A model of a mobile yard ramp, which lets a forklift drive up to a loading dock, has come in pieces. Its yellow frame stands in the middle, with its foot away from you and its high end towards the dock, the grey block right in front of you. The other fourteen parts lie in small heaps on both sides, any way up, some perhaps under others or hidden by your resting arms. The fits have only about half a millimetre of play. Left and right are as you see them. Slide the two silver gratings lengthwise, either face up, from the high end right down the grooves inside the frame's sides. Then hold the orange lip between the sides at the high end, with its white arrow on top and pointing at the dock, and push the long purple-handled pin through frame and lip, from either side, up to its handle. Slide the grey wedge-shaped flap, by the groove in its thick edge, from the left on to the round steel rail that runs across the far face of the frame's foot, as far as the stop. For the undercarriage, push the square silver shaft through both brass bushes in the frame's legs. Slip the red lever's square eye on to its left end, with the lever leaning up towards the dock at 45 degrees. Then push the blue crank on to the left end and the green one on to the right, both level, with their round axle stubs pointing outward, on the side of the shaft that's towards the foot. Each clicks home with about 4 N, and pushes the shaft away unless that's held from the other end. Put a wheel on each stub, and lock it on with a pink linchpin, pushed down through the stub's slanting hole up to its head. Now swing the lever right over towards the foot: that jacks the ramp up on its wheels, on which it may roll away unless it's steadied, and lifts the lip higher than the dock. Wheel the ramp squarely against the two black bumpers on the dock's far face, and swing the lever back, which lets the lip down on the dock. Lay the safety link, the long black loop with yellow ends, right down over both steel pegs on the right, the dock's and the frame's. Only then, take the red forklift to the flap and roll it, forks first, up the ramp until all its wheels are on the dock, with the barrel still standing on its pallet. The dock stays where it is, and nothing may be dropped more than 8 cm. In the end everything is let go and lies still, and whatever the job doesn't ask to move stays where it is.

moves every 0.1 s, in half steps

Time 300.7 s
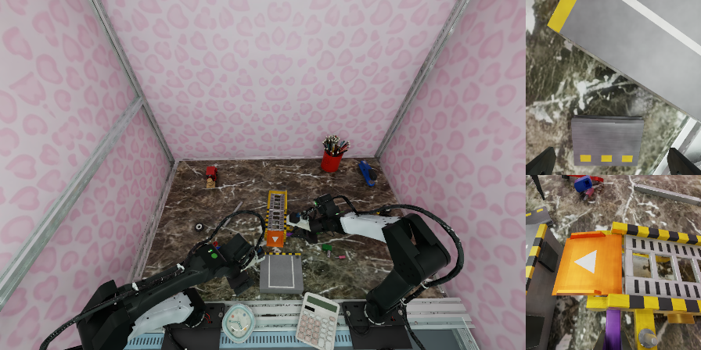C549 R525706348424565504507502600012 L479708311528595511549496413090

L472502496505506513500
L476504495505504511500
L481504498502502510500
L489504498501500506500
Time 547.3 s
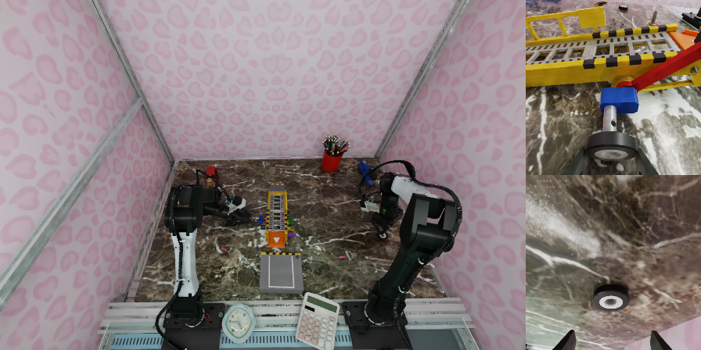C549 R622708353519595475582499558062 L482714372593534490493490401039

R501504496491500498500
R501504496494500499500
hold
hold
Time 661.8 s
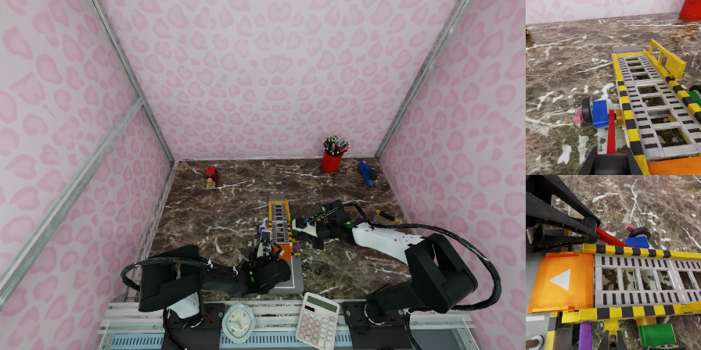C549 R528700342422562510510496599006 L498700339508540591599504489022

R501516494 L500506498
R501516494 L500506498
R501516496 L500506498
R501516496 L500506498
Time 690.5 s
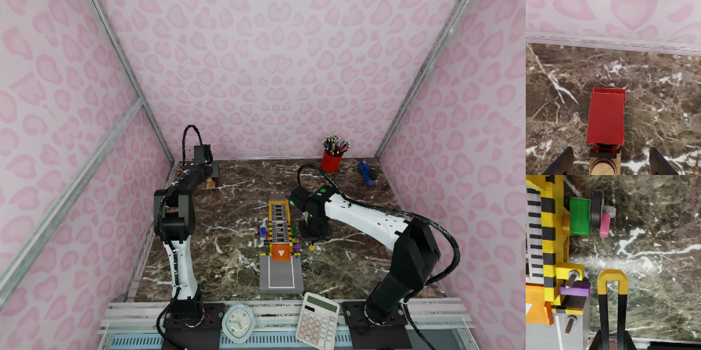C549 R539693335501600493600499508017 L433695427493573568599500510061

R452502476496526499490 L496502519508504500500
R459504482496522501490 L498498517508504500500
R466506483498520500490 L498492517508504500500
R466510487498516500490 L495492515508502500500
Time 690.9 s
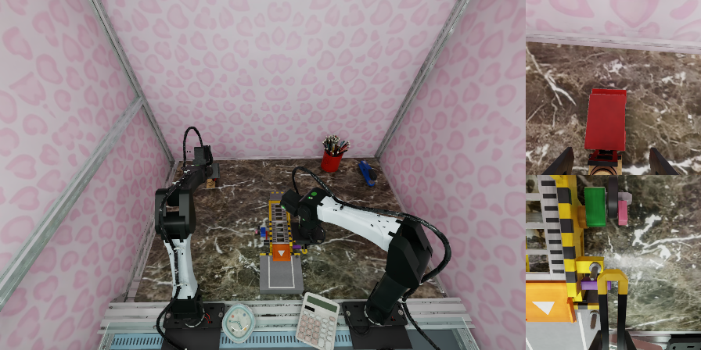C549 R533693332501600492600499499017 L433697428493573568600500510061

R469510488498514500490 L495492515508502500500
R472510492498512502490 L495490515508502500500
R477506497498508502490 L497488515508502500500
R479510498499506504490 L497486513508502500500
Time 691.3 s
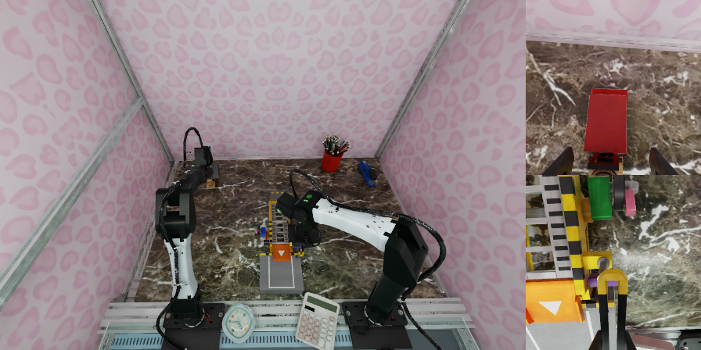C549 R531694330501600491600498494017 L432698428493573568600500510061

R482516500 L497484513508502500500
R483520498 L497482513508502500500
R485522495 L497484513508502500500
R489520494 L496484511506502501500
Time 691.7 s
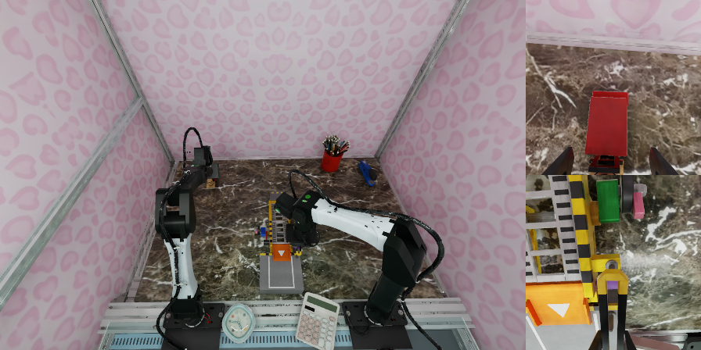C549 R529694331499600492600500493017 L432698429493572569600500510061

R492518493 L500486508506502501500
R496518493 L501490506
R496518493 L501492504
R496516493 L500494502
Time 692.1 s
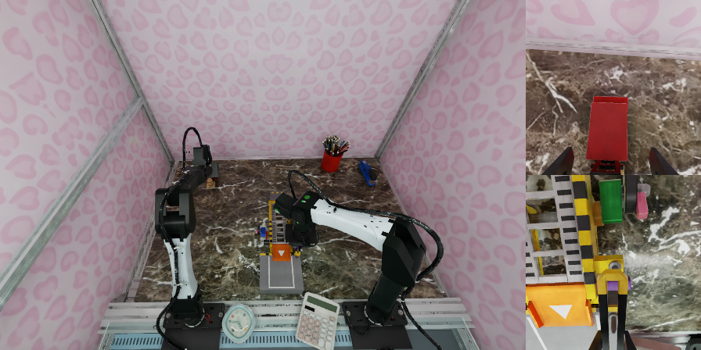C549 R528695331499600492600500493017 L432697430494571571600500509061

R498516492
R499510494
R502504498
hold
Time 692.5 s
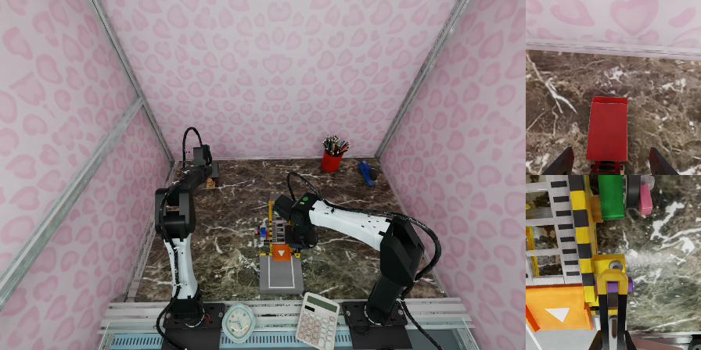C549 R528696330499600491600500493017 L432697430494571571600500509061

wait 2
R504502501500504498490
R508504500500506498490
R506504501
R506504501
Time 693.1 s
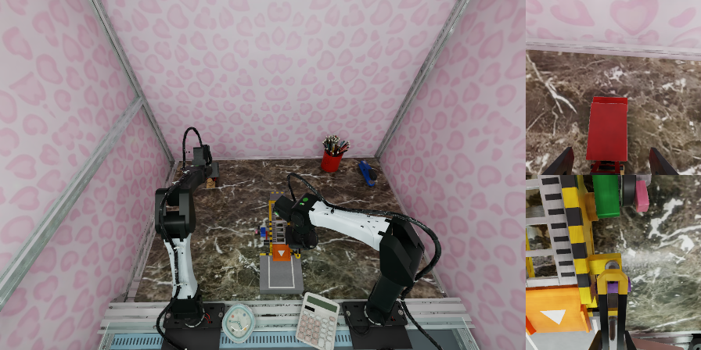C549 R529697329500600490600499491017 L432697430494571571600500509061

R503504503
R501504504
R501506504
R501506504
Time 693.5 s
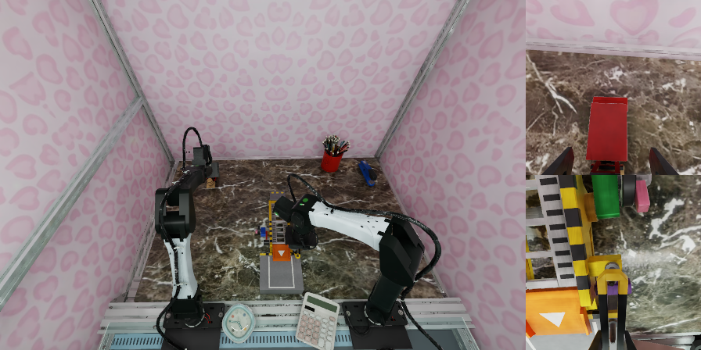C549 R529698329500600491600499491017 L432697430494571571600500509061

R503506503
R503506503
R501504504
R498504502
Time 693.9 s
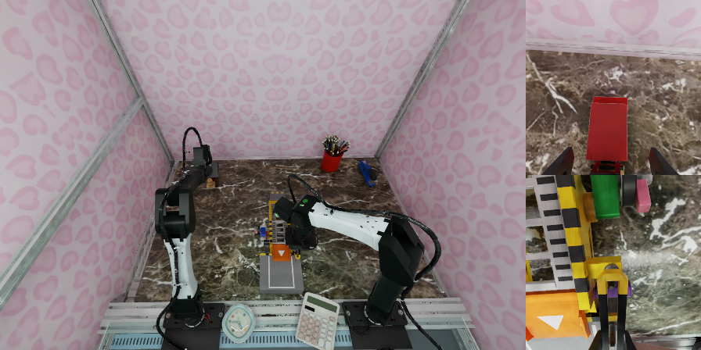C549 R529699329500600491600499491017 L432697430494571571600500509061

R497504503
R497504503
R497504503
hold
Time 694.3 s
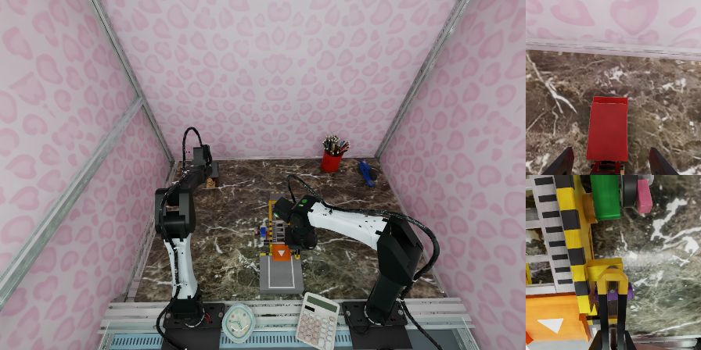C549 R528699330500600491600499490017 L432697430494571571600500509061

R502500502
R507502503
R507502503
R507502503
R502502502
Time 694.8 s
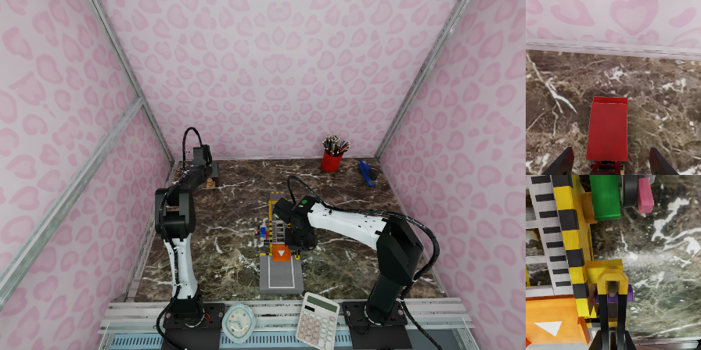C549 R528700329500600491600499490017 L432697430494571571600500509061

R500502500
R500506500
R500510502
R500514502
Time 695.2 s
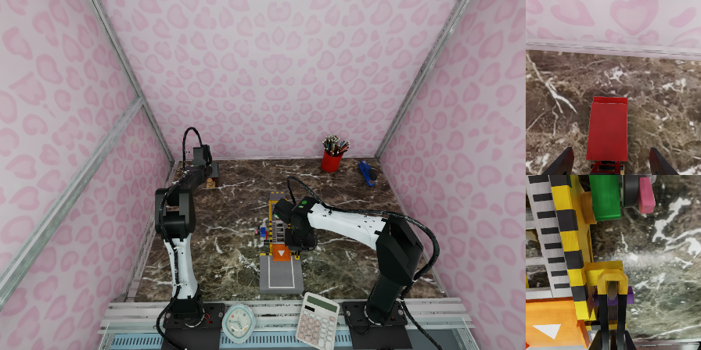C549 R528701329500600491600499490017 L432697430494571571600500509061

R500514502
R501510504
R501506504
R501504504
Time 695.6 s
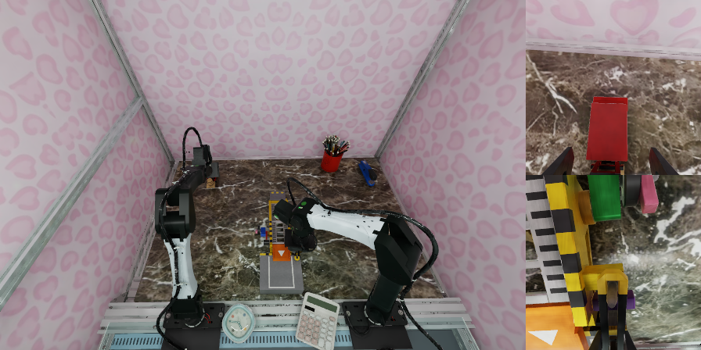C549 R528702329500600490600499490017 L432697430494571571600500509061

R501504504
R501502504
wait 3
R500500502500500500514
R500498500500500500511
R500498500500500500509
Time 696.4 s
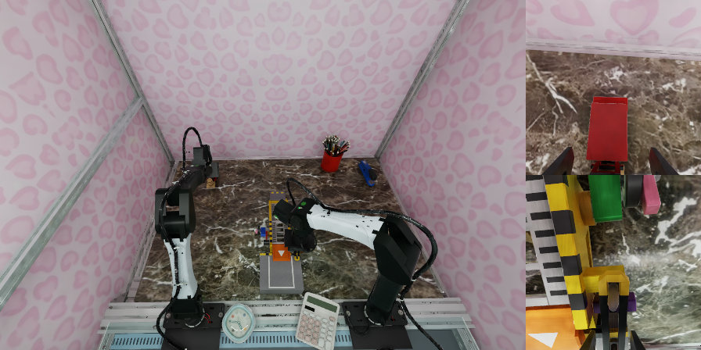C549 R528703329500600490600499490029 L432697430494571571600500509061

hold
R502494498
R502492498
R502488500
R502482500
R502474500
R500466500
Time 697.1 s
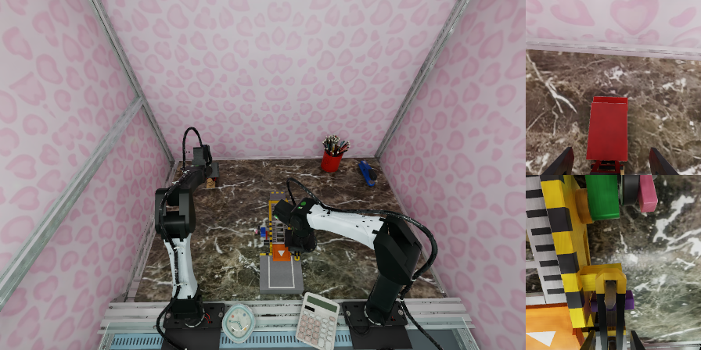C549 R529702329500599490600499490028 L432697430494571571600500509061

R506456507504498501500
R514452509507496503500
R536448515513490503500
R556440523522484506500
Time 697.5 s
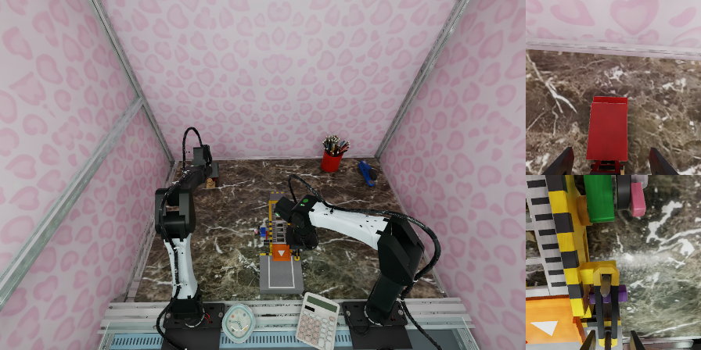C549 R531698331500600492600499491028 L432697430494571571600500509061

R576440529528478506500
R588450526531472503500
R577464524529472500500
R574468529531470501500
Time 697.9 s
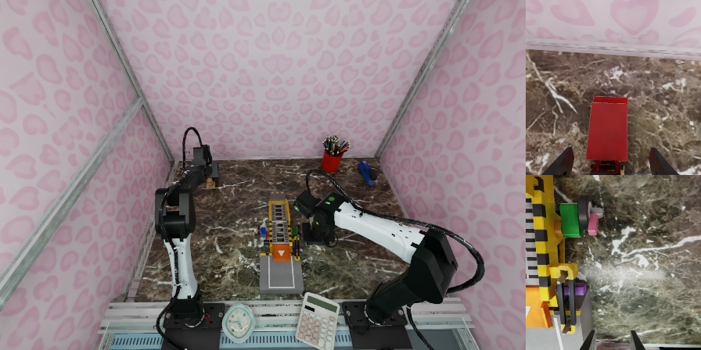C549 R543692334498600504600502500028 L432697430494571571600500509061

R573466535533468503500
R571468534531470503500
R571464536533468503500
R569464536535466503500
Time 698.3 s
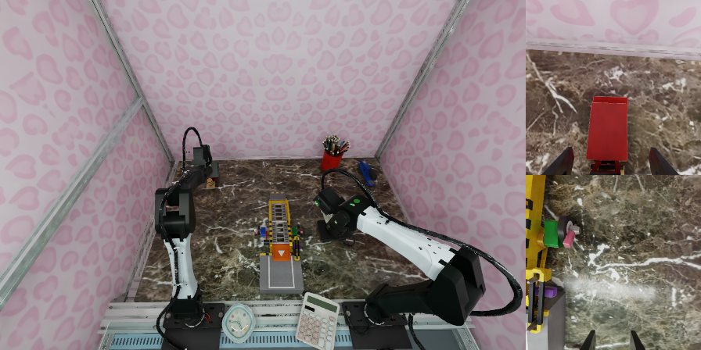C549 R556689338495598517599503511028 L432697430494571571600500509061

R565468535533468503500
R556468533533470503500
R544470531529470504500
R533474528525472503500
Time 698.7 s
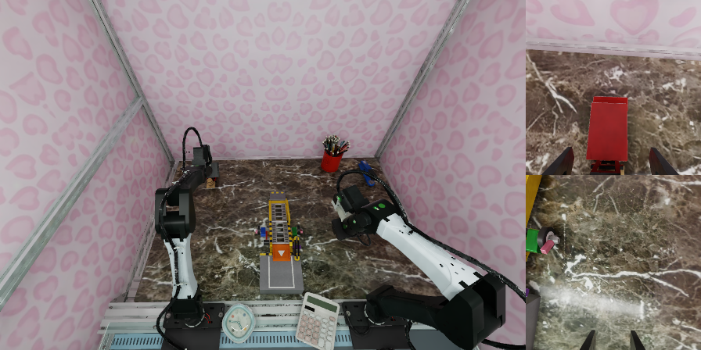C549 R567686341493596528598501520028 L432697430494571571600500509061

R522476524522474506500
R512478520520478506500
R508480517518482506500
R505480515518484506500
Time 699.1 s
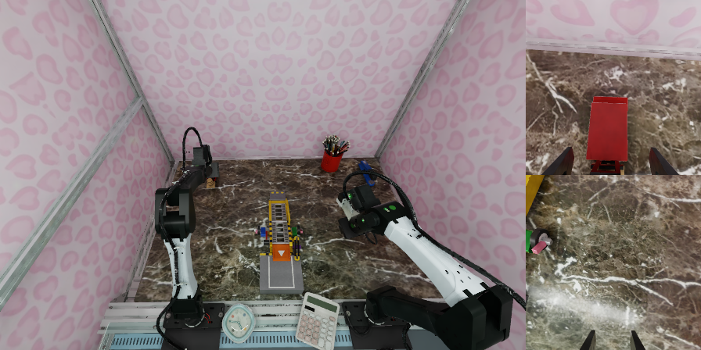C549 R571684343491594533596499527028 L432697430494571571600500509061

R503480516516486507500
R505480515516486507500
R505478515516488507500
R503480514515488505500
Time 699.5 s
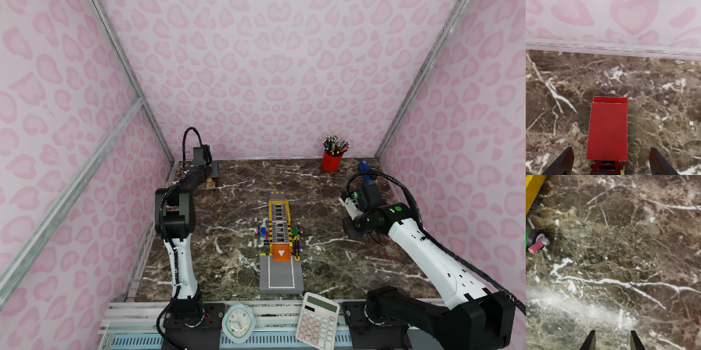C549 R574684344490593535595499530028 L432697430494571571600500509061

R496482511513490505500
R492484510513492505500
R492484510511494506500
R492484510511494506500
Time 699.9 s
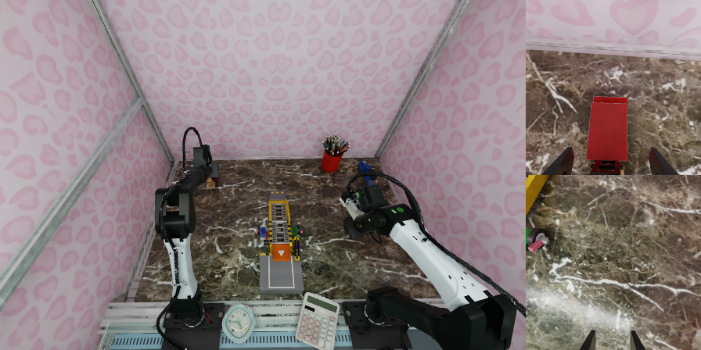C549 R574683344489593536595499533028 L432697430494571571600500509061

R492482510511496506500
R492484510510496506500
R495490507507498503500
R497496505
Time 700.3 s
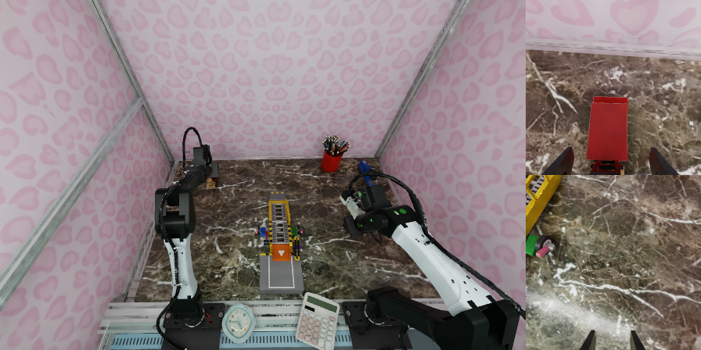C549 R574681345486591540594499534028 L432697430494571571600500509061

hold
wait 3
L499506504498502500500
L496512509
L493516514498506500500
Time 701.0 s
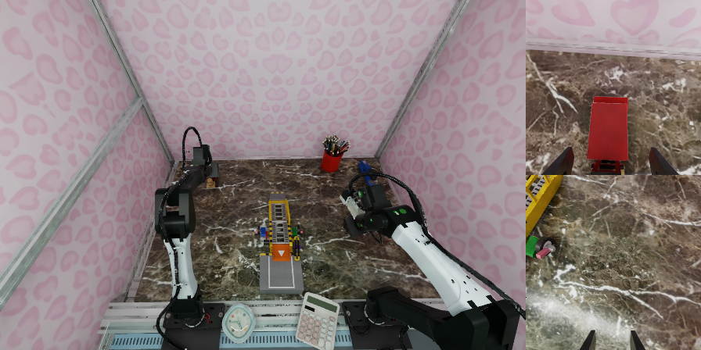C549 R574681346486591540594499534028 L432696430494570571600500509061

L490524519498506500500
L494538518496506499500
L499556516494506499500
L505572513490506500500
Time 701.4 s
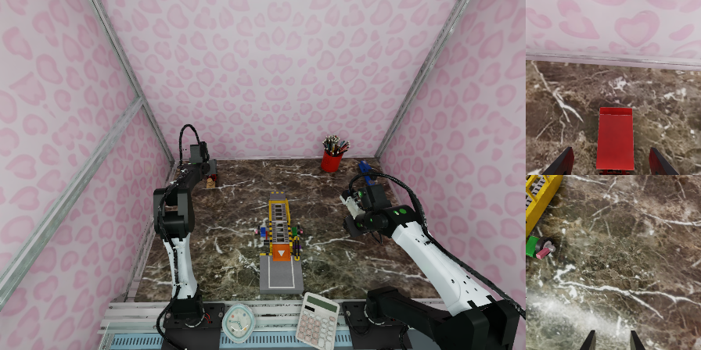C549 R574681346486591540594499534028 L430694432494569572600500508061

L505578513490506500500
L505570515492504500500
L505558515496504499500
L504550518
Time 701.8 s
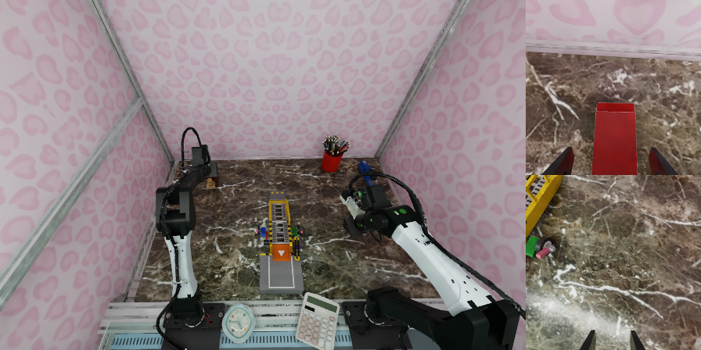C549 R574681346486591540594499534028 L430699433494571570600500508061

L504548518
L503546516
L503546514
L505542513
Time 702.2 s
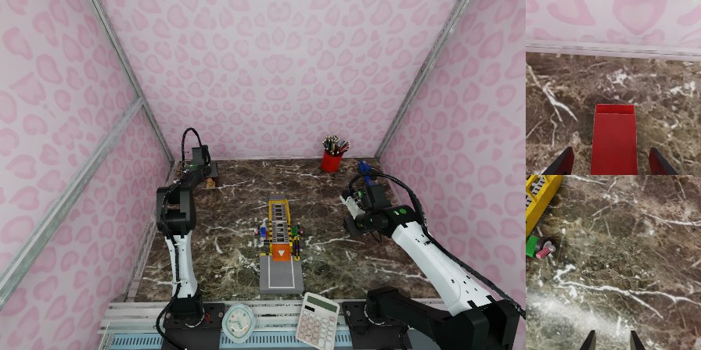C549 R574681346486591540594499534028 L430700433495571570600500507061

L505542511
L505544511
L505544511
L504540507
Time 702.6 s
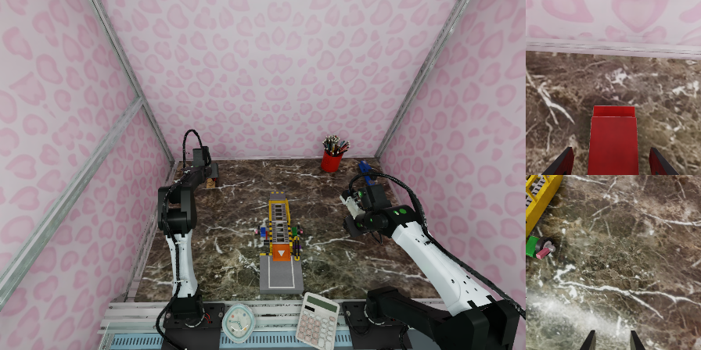C549 R574681346486591540594499534028 L430704434495571570600500507061

L503524503
L501502506500502500466
L501490506502500502466
L501492504502500502480
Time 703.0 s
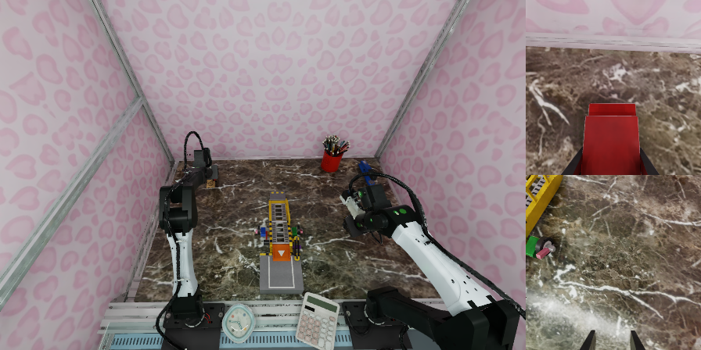C549 R574681346486591540594499534028 L430706435496572569600500506040

L500496500500500500488
L500494500502500500488
L500494500502500500488
L500494500
L500494500
L500494500
L500494500
L500488500
L500482500
L500474500
L500464500
L500454500
L500444500
L500446502
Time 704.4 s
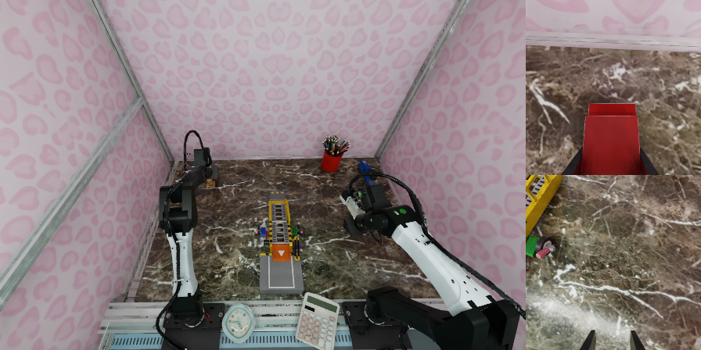C549 R574681346486591540594499534028 L430705435496573568600500506040

L500450500
L500454500
L500456500
L500454502
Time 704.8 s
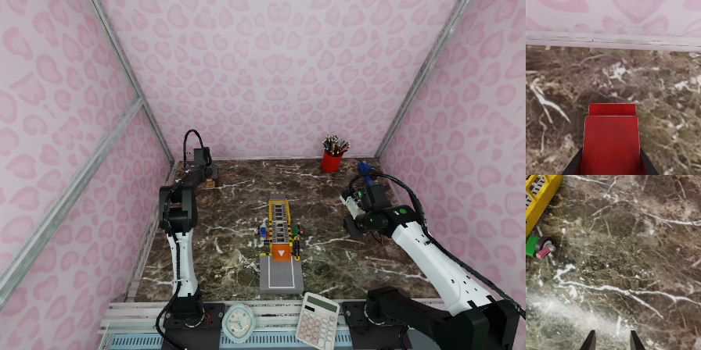C549 R574681346486591540594499534028 L430705434496574568600500506040

L498454502
L499454504506500501490
L499460504506500501490
L499474504
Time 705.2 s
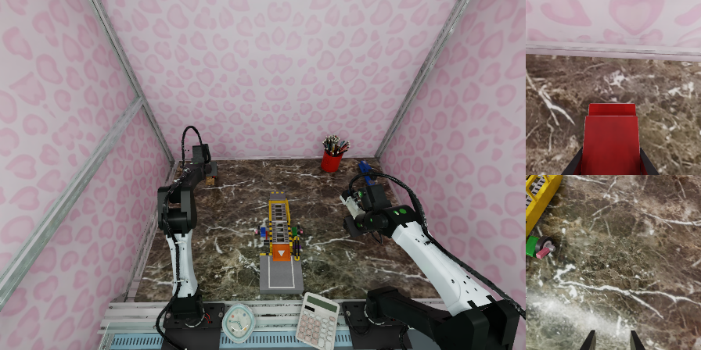C549 R574681346486591540594499534028 L430699435496572570600500506040

L500494500
L500510498
L499516496
L500514498
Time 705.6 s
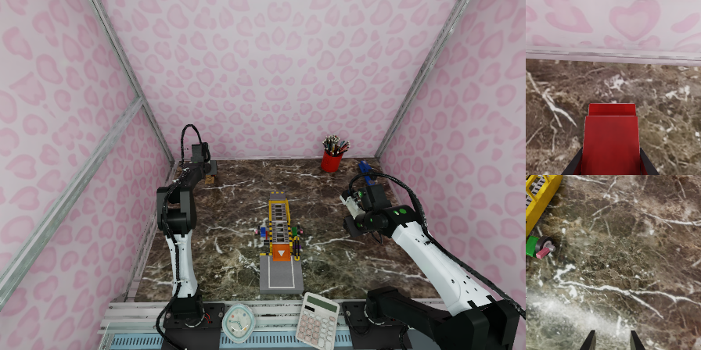C549 R574681346486591540594499534028 L430698435496571570600500506040

L500514498
L500512498
L500512498
L500512498
L500512498
L500512498
L517510494
L537510490
L554508484498502500490
L569504479
L585490475
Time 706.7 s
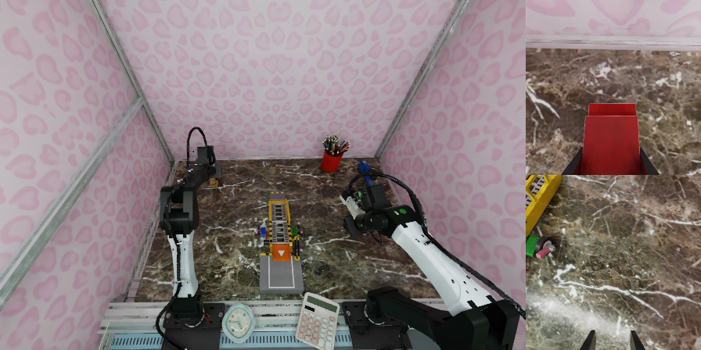C549 R574681346486591540594499534028 L437702432498574567600501503040

L589472477506498499490
L564458486510496498490
L561454487512494497490
L560462485510492498490
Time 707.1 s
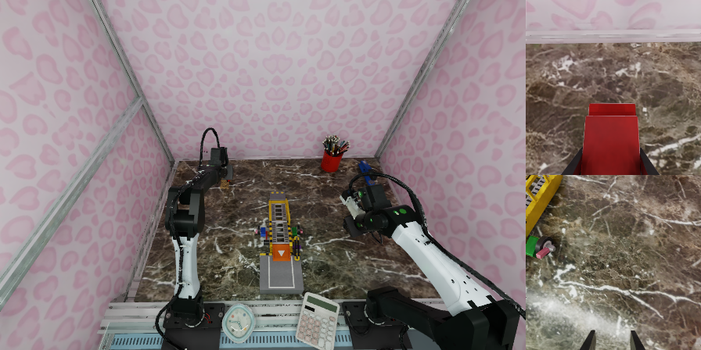C549 R574681346486591540594499534028 L451701429500574567600500500040

L557472481508492500490
L565476480508492500490
L577476477508494498490
L567474479508494498490
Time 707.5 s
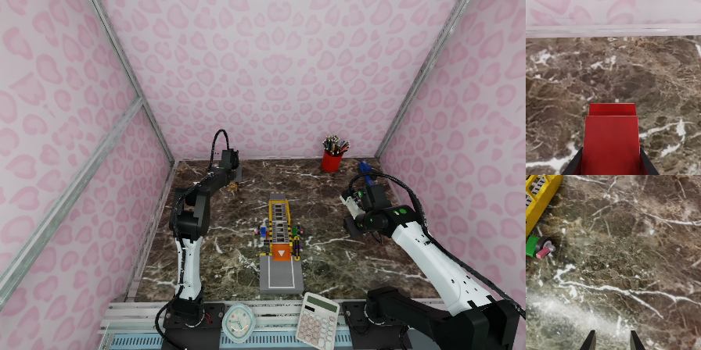C549 R574681346486591540594499534028 L462701425501574567600500499040

L568470483508494498490
L568472483508492498490
L560474485508490498490
L568476485506492499490
